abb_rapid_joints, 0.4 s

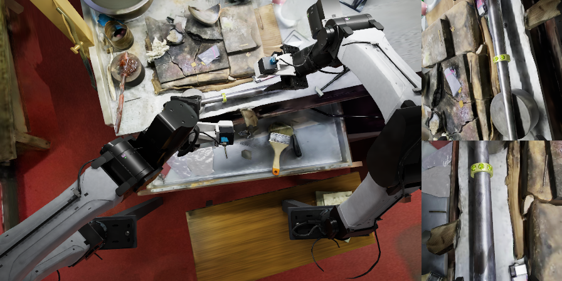R joints 7 119 89 -60 -39 -93, 376 -157 81, -7 63 -77, 99 15 3, 46. L joints -48 85 55 -18 -8 56, 286 23 145, 56 -41 -72, -78 5 -63, 63. Camera 142 1 753, 12 -1 -99, -5 -100 0
T_ROB_R: MoveAbsJ [6.6,118.9,89.0,-60.1,-39.3,-93.1], vmax, fine, tool0;
T_ROB_R: g_MoveTo 46.1;
T_ROB_L: MoveAbsJ [-48.5,84.7,55.4,-17.5,-7.9,56.3], vmax, fine, tool0;
T_ROB_L: g_MoveTo 63.3;

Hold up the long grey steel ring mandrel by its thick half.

T_ROB_R: MoveAbsJ [6.9,119.8,89.9,-63.4,-41.7,-93.9], vmax, fine, tool0;
T_ROB_R: g_MoveTo 45.5;
T_ROB_L: MoveAbsJ [-48.7,85.1,57.1,-17.3,-6.9,56.7], vmax, fine, tool0;
T_ROB_L: g_MoveTo 62.1;
